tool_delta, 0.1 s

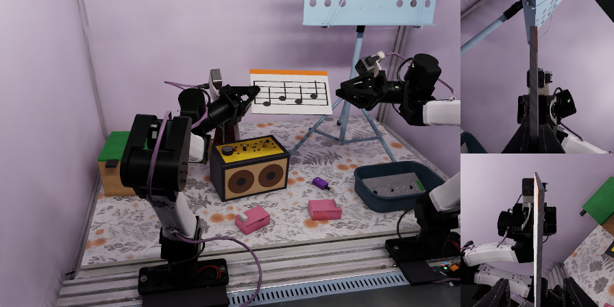R 288 336 866, -100 -5 0, -4 77 64, 29. L 63 333 848, 81 -31 49, 7 -79 -61, 4. Camera 688, 0 52 85, 100 -1 0

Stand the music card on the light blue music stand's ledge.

R490501498502496503501 L535514521494502511496
